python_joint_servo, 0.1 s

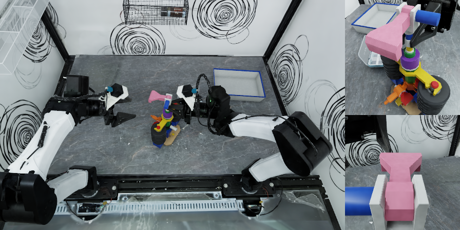R joints 35 80 31 40 -42 -6, 249 4 217, 23 97 -12, 97 -23 -1, 15. L joints -5 59 46 -39 57 52, 226 143 240, 27 -87 -41, -96 -26 -8, 65. Camera -196 20 860, 53 -4 -85, -3 -100 3
right.servo_j([0.606, 1.402, 0.542, 0.696, -0.727, -0.100])
right.gripper.move(0.015)
left.servo_j([-0.095, 1.028, 0.805, -0.684, 0.995, 0.913])
left.gripper.move(0.065)

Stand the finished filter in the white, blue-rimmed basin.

right.servo_j([0.606, 1.402, 0.542, 0.697, -0.727, -0.100])
right.gripper.move(0.001)
left.servo_j([-0.060, 0.935, 0.665, -0.503, 1.005, 0.739])
left.gripper.move(0.066)
